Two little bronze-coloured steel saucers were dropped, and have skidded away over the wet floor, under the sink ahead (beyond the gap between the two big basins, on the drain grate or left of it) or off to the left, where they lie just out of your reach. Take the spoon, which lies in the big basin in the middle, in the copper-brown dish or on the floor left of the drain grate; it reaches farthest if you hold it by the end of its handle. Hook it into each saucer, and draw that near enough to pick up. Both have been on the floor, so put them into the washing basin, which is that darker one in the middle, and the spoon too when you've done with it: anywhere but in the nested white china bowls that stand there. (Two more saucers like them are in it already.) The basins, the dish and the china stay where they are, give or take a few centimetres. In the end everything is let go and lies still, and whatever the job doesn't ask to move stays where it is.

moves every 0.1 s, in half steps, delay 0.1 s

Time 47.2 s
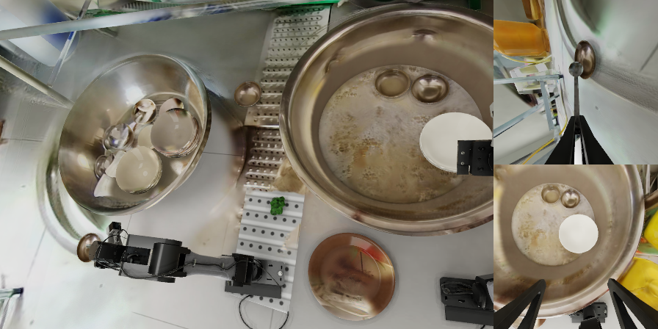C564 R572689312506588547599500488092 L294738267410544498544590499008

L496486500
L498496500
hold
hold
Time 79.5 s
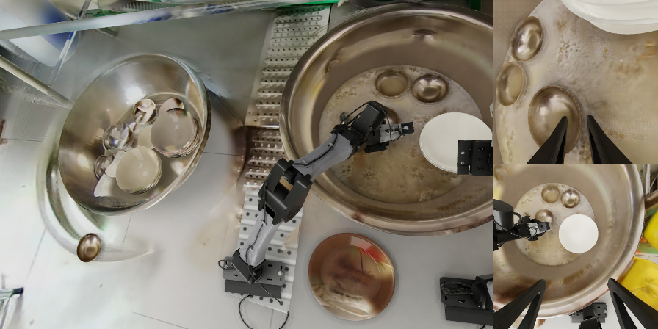C564 R572689312506588547599500488092 L536758358549581533506534406030

L482370502504498496500
L476352506502494496500
L443350511496484496500
L409360516490472499500
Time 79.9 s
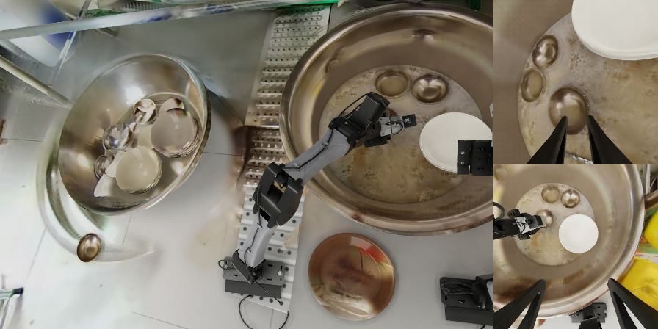C564 R572689312506588547599500488092 L535742359551578535508536407030

L376388511482462502500
L366406505476458502500
L375430497476460504500
L387448492478464504500
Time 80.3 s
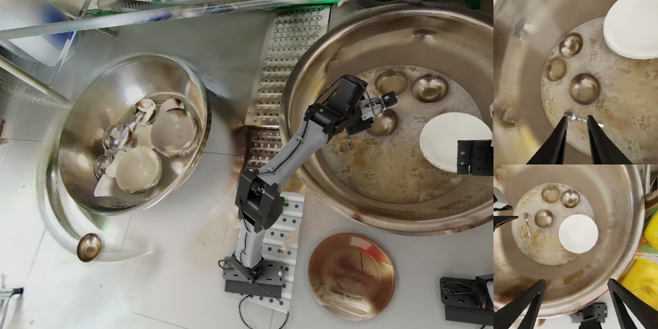C564 R572689312506588547599500488092 L520724363547579539525531408030

L399458489480466504500
L400464486482466504500
L396468483482466504500
L394474481482466506500
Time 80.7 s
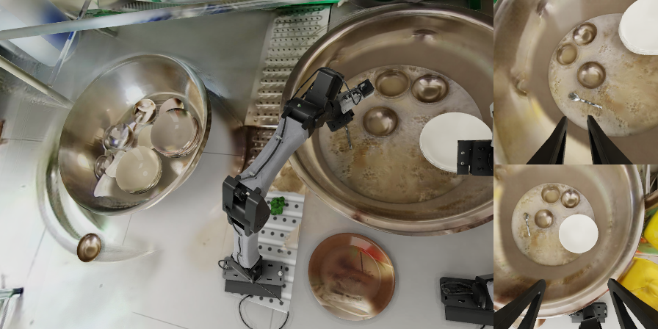C564 R572689312506588547599500488092 L506716364542581541540523411030

L390480479482466506500
L390484479482466506500
L392488477482466506500
L391486475482466506500
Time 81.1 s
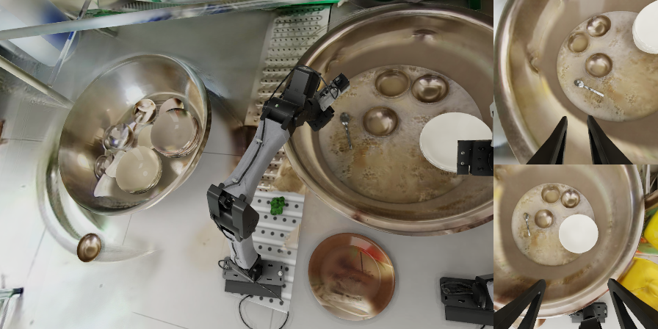C564 R572689312506588547599500488092 L492711363537583542554518418030

L391488473482466506500
L393488471482466506500
L393490469484466505500
L393492467484466505500
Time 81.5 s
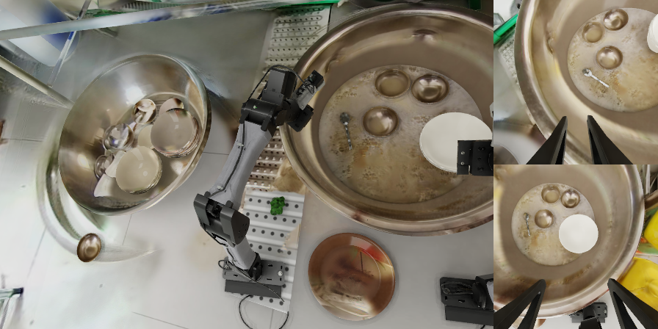C564 R572689312506588547599500488092 L478707363531585543567513427030

L395494465484468505500
L395494465484468503500
L394496463484466503500
L396498461484468503500
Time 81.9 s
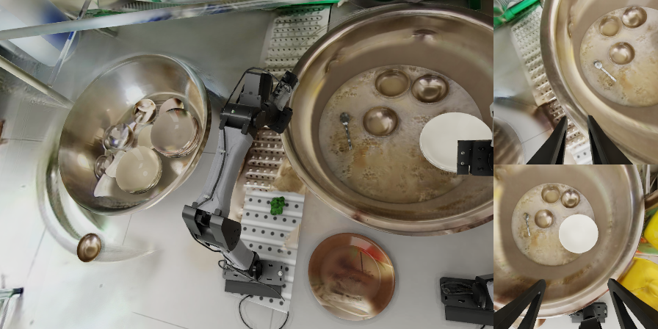C564 R572689312506588547599500488092 L463704361525586545578509439030

L398498457486468503500
L398498455486468503500
L402500454486468503500
L404500456486468501500
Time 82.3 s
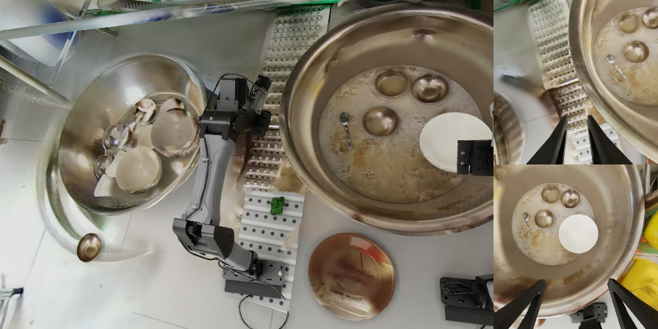C564 R572689312506588547599500488092 L448702358519587546588506452030

L404502454486468501500
L406504452486468501500
L405504450486468501500
L407504448486468499500
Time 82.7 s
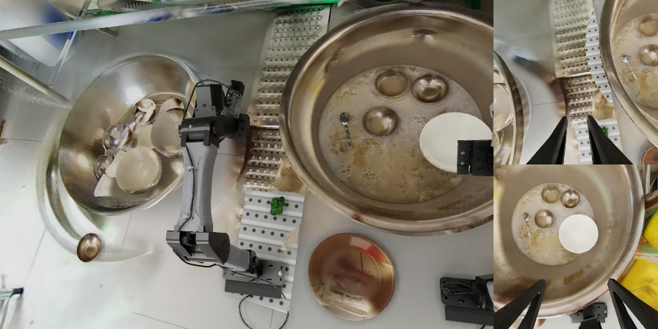C564 R572689312506588547599500488092 L434700355512587547595504468030

L411506447486468499500
L411508445488468499500
L413508445488470499500
L415508445488470497500
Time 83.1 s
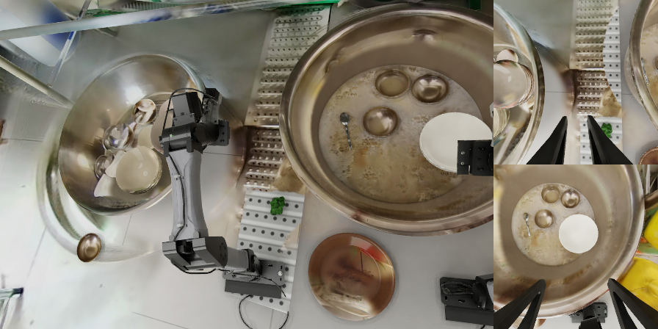C564 R572689312506588547599500488092 L419699351505588548599503485030

L417508445488470497500
L421510445488470495500
L425510444490470495500
L427510444489470493500
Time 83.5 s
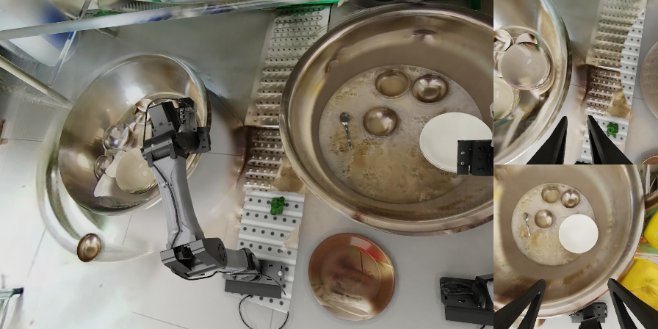C564 R572689312506588547599500488092 L404698346497588547600502502030

L429510444491470493500
L431510446491472491500
L433510446493474491500
L435508445493474491500
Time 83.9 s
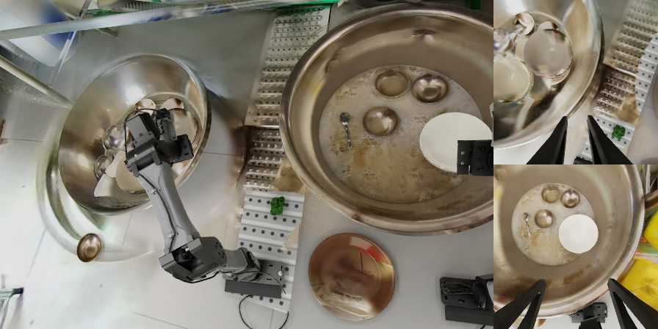C564 R572689312506588547599500488092 L389698341489588545598501520030

L439506447495474490500
L441506449495474490500
L440506451497474488500
L440506455497476490500
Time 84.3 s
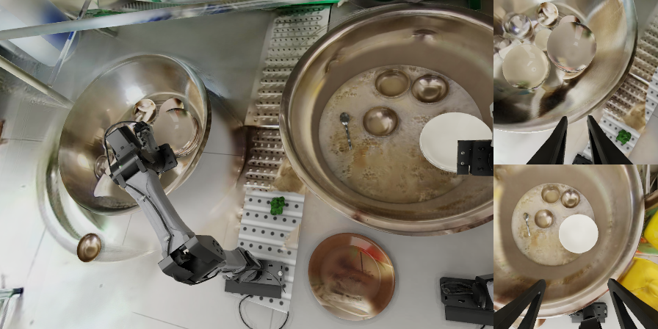C564 R572689312506588547599500488092 L376698334483588543593500536030

L438506455499476490500
L434506459499476490500
L435506463499476490500
L433510466501476490500
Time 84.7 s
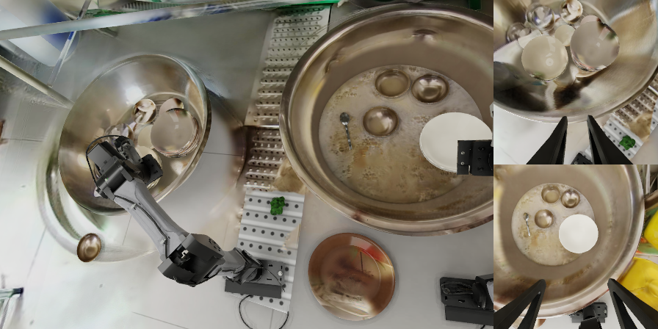C564 R572689312506588547599500488092 L364698326477588541586499551030

L433512464501474490500
L433510466503476490500
L429508468503476492500
L427508468505474494500
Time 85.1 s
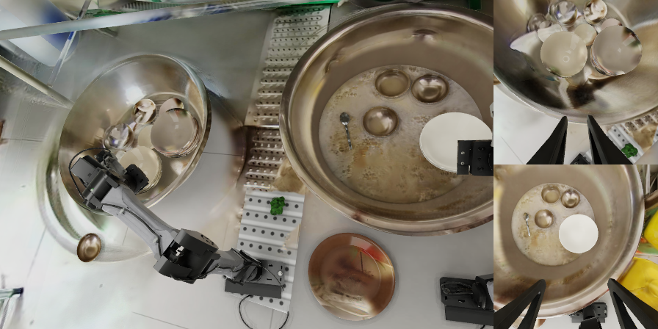C564 R572689312506588547599500488092 L352699319473589538577496563030

L429510470505476494500
L425512468506474496500
L421512467506474496500
L425512468508476495500
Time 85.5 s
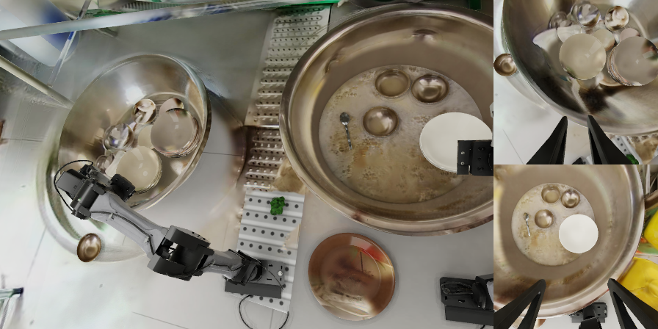C564 R572689312506588547599500488092 L341700312469588535567494574030

L423514466508474497500
L421516467508474497500
L423516468508474497500
L419518467508474497500
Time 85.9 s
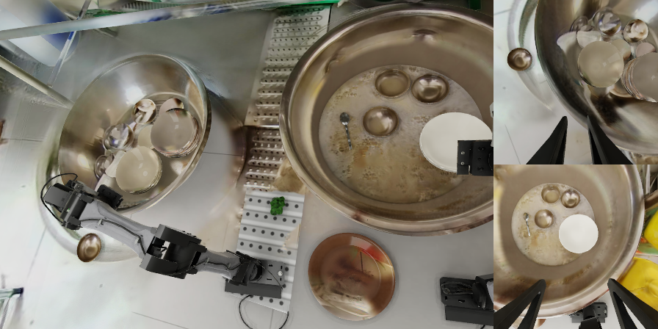C564 R572689312506588547599500488092 L330702305464588532555492583030

L421522463508472497500
L423522464508474497500
L421526463508472497500
L419528463510470499500
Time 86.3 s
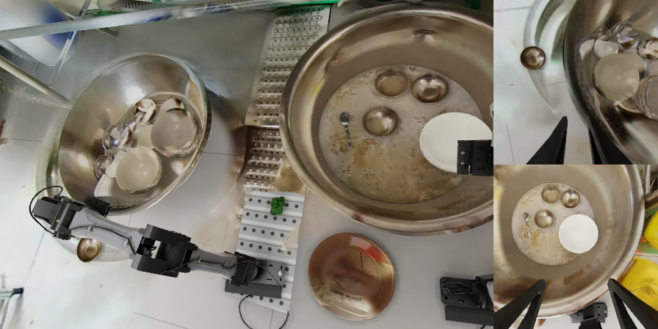C564 R572689312506588547599500488092 L318705299460587529542489590030

L423528464508472499500
L420532461508470499500
L416534461508468499500
L420536461508470499500
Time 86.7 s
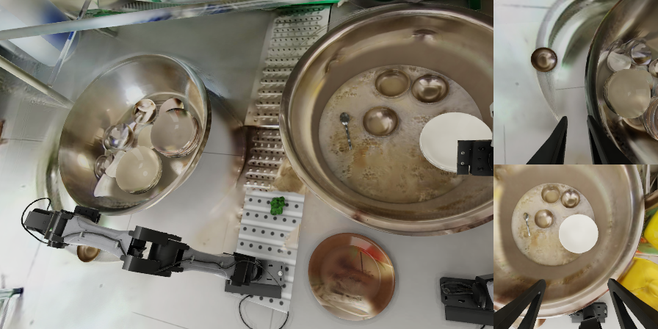C564 R572689312506588547599500488092 L307709293456586527528485595030

L420542457508468499500
L418544455506466501500
L422542457506468501500
L420546455506468501500
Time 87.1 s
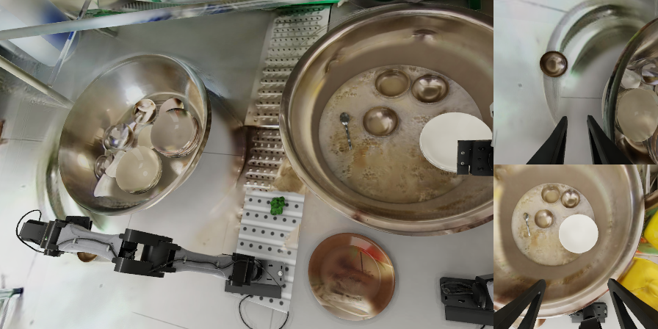C564 R572689312506588547599500488092 L297714287453585524513479597030

L419550451506466501500
L423552450504466502500
L425558450506464501500
L425562450506464503500
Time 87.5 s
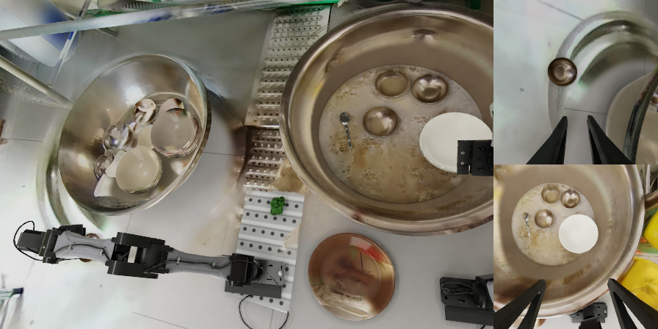C564 R572689312506588547599500488092 L287720282449583521498474597030

L428560452506466503500
L428566452504466504500
L430570454504466504500
L434568457504468506500
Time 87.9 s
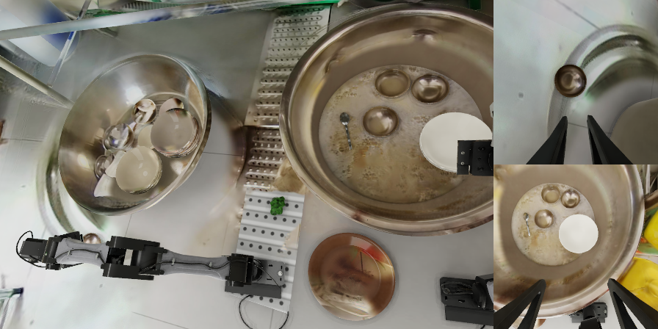C564 R572689312506588547599500488092 L278729277446582517484470594030

L449554464502474504500
L459550471500480504500
L466544475500484504500
L470546476498486504500
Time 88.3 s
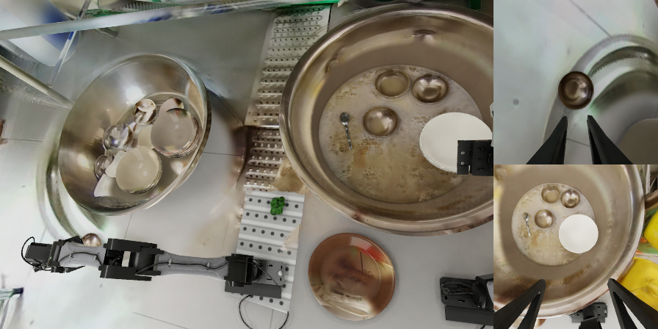C564 R572689312506588547599500488092 L272736274443581515475466590030

L476556476498486500500
L482564475496488496500
L488570477496488494500
L492570477495490492500
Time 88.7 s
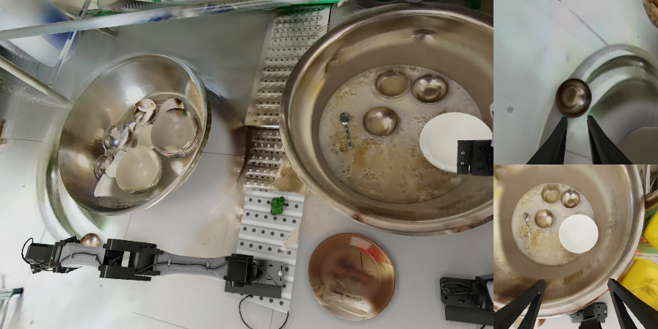C564 R572689312506588547599500488092 L269736274439578514473463589030

L494568476495490492500
L492568477495490492500
L494566476495492492500
L498564476495492492500
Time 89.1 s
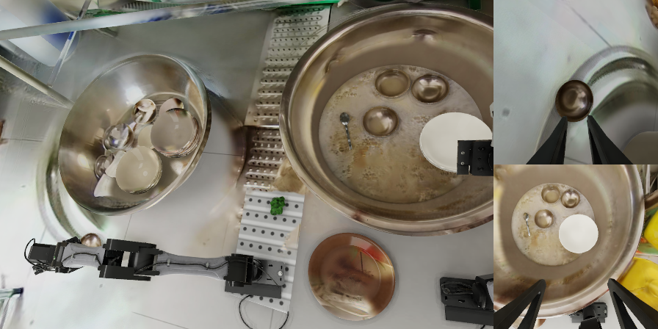C564 R572689312506588547599500488092 L267739273438578513471462588030

L500558476493494493500
L502554478493494491500
L500548480493494493500
L500548480493494493500
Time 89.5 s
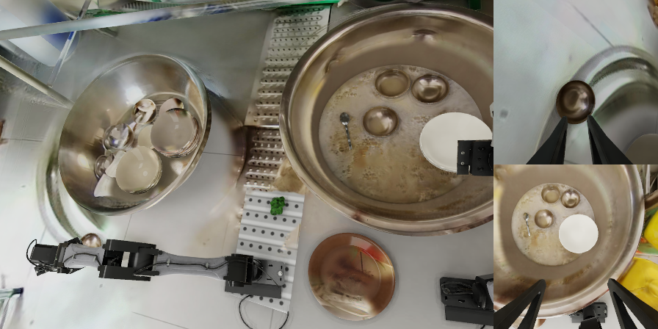C564 R572689312506588547599500488092 L267741273439578513470462587030

L502542482495496492500
L503530486496498494500
L503514494
hold
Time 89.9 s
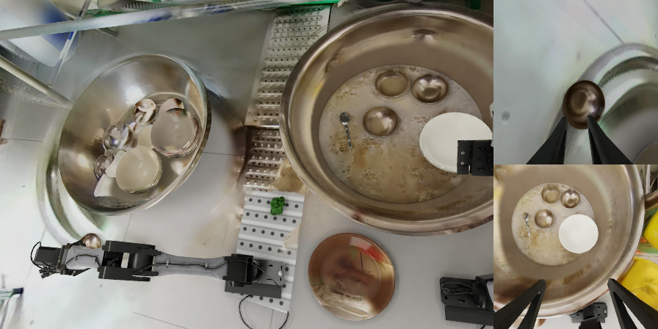C564 R572689312506588547599500488092 L267746270441580510467464587030

hold
L500498504
L500498504
L500498504
L500498504
L500498504
L500498504
L500498504
hold
L498508500
L496518496
L490540495
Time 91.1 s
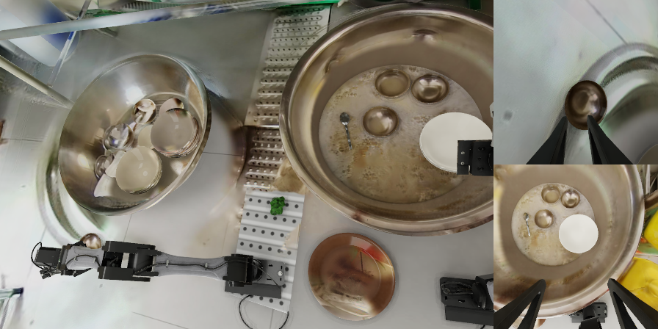C564 R572689312506588547599500488092 L267747270441580509466465587030

L488558495
L490566495
L494562495
L494544497
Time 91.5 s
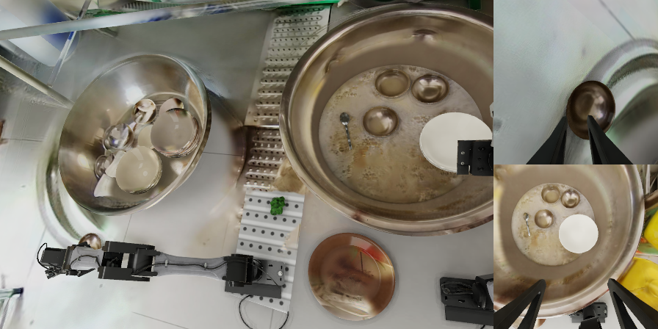C564 R572689312506588547599500488092 L266754270442581509466466588030

L492530497
L492518497
L494520497
L496524496
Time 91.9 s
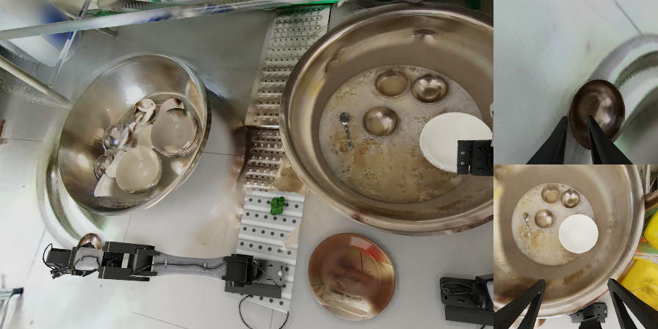C564 R572689312506588547599500488092 L266758270441580509467466588030

L498528496
L500530496
L500530496
L500524496
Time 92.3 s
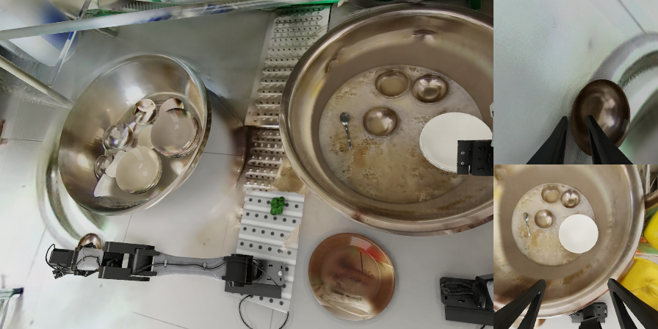C564 R572689312506588547599500488092 L265761270441580509467465588030

L500522496
L502522496
L504522496
L506522496
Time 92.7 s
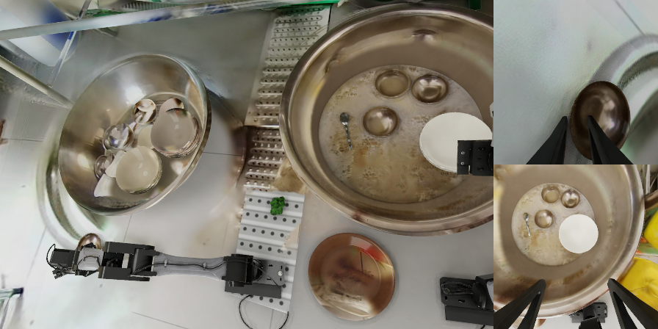C564 R572689312506588547599500488092 L265761270439579509467465588030

L506522496
L506522496
L508522495
L510520495501500494500
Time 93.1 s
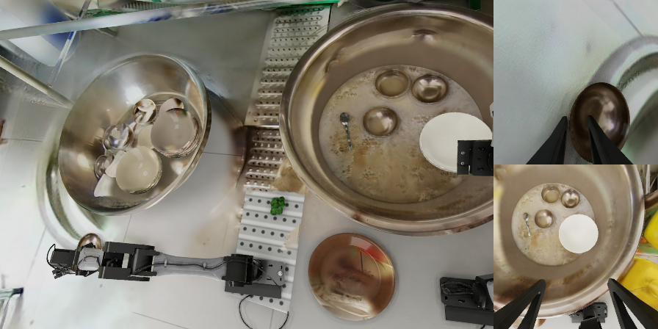C564 R572689312506588547599500488092 L264761270438578509468464588030

L512520495501498494500
L512520497501498492500
L512520497501500492500
L514520497501500492500
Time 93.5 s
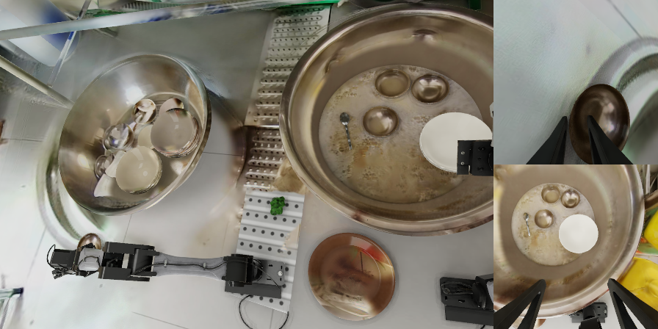C564 R572689312506588547599500488092 L264761270438578509468464588030

L514520497501500492500
L512520497499498492469
L512520497499498492469
L510514501499500494488
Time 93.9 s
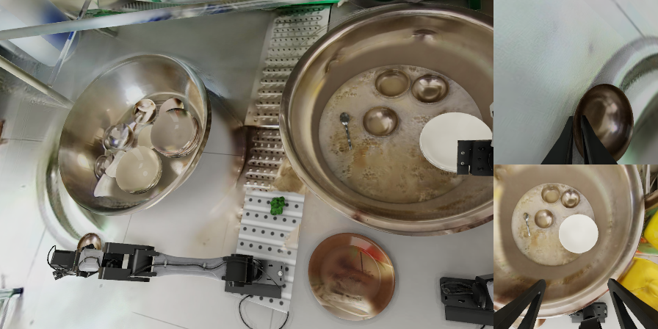C564 R572689312506588547599500488092 L264762269438578510468463587011

L512514503497500492490
L512514503497500492490
L512514503497500492490
L510502503497500494490
L510492501
L510468497
L508444495498498496490
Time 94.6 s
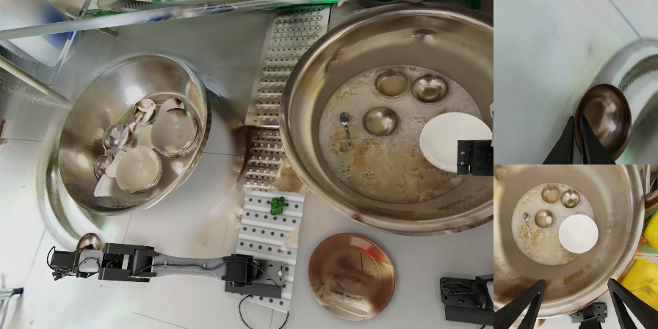C564 R572689312506588547599500488092 L263761269438578510468463587010

L509402491498500498490
L509364487498502504490
L519324482499506508490
L511330483499506514490
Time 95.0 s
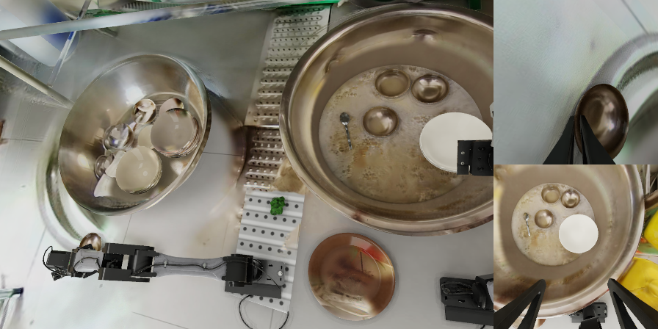C564 R572689312506588547599500488092 L267759269444582510465466587010

L497340486500506520491
L477354494500506528491
L483316493503510534492
L478318496503510536492
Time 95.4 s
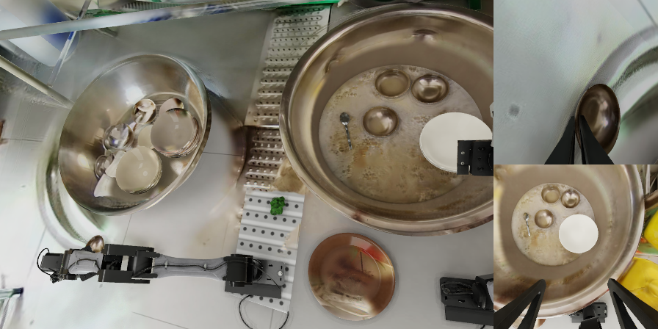C564 R572689312506588547599500488092 L272756266451587509463470588008

L474320496503508536492
L460328501504506542492
L450330506506506546492
L445328509506506550492
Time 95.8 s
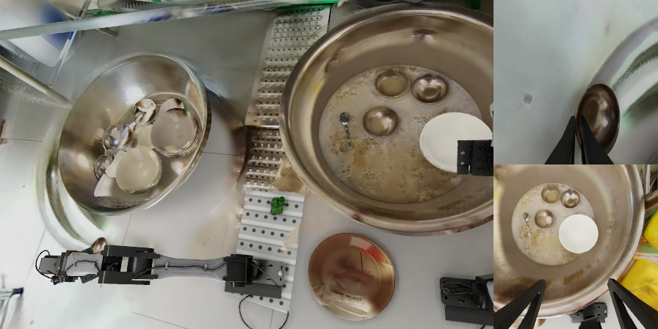C564 R572689312506588547599500488092 L276755265457590508462474589008

L445328509506506550492
L447334509506506548492
L450352506504504544492
L484350501503508534492
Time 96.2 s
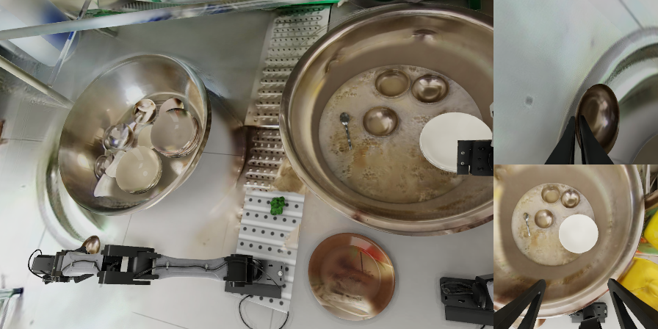C564 R572689312506588547599500488092 L273744265449585511467469589008

L520360498502514522492
L556372503503520510492
L581388509500522500492
L598412524499526492492
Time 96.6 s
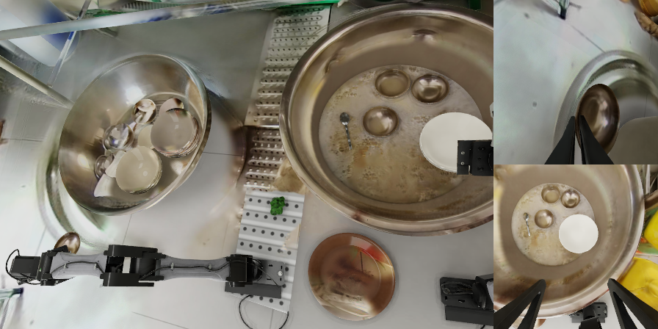C564 R572689312506588547599500488092 L274719265437576515478463590008

L610438537499530486492
L608470545500530482492
L603494551500528478492
L593508550498526478492
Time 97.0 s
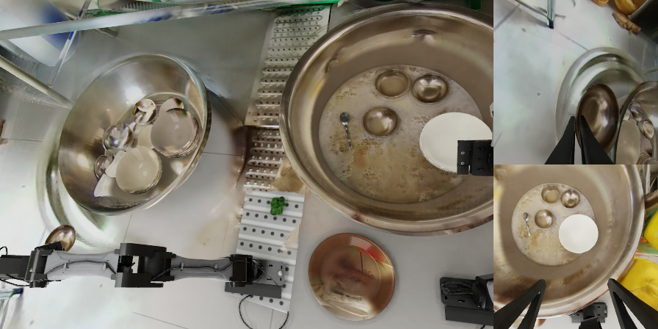C564 R572689312506588547599500488092 L288701268437575523490463592008

L589514559498526478492
L592514564498528478492
L592512564498526480492
L592512564498526480492
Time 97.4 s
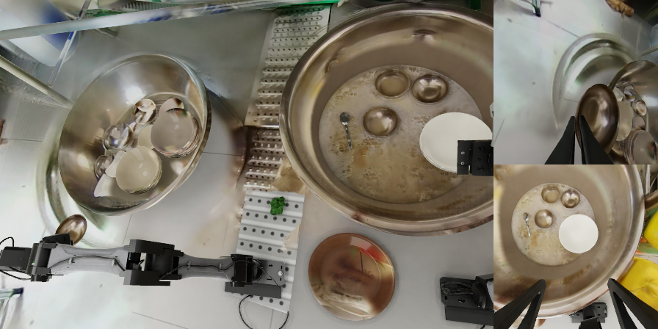C564 R572689312506588547599500488092 L299696275444577529499465594008

L592518564498526480492
L590522563498526478492
L592528564496526478492
L592530562496524478492
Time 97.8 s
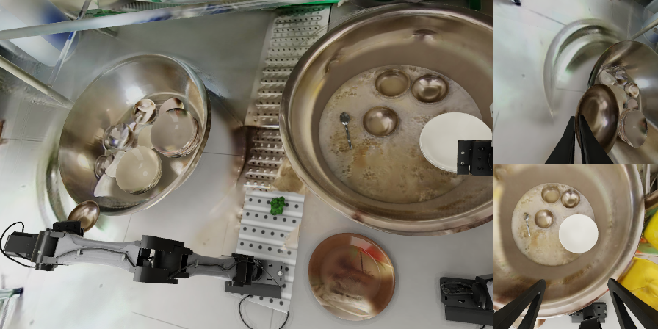C564 R572689312506588547599500488092 L311693284450579535510465593008

L594532562496524478492
L592530560494524478492
L591532558494524478492
L591534556494524478492
